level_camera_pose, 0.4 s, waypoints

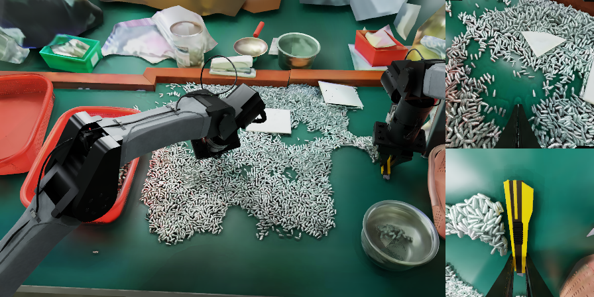R 363 672 534, 0 100 -1, 96 0 -27, 18. L -38 673 593, -17 82 55, 94 -3 33, 3. Camera 687, -1 76 65, 100 1 0
R591668383500600499596500473018 L490668398483582555594497533003

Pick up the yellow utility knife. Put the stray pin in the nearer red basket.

R591658384500600498596499473000 L491660397486582555595496531000
